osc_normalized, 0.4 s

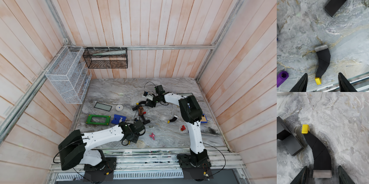R 460 -26 14, 22 66 -72, 95 -31 1, 51. L 153 98 56, 24 -9 -97, -40 -92 -2, 52. Camera -117 59 880, 63 -1 -78, -2 -100 0

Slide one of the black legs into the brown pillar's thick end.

[-0.006, -0.001, 0.050, 0.000, 0.007, -0.006, 0.69, 0.000, 0.000, 0.000, 0.000, 0.000, 0.000, -0.12]
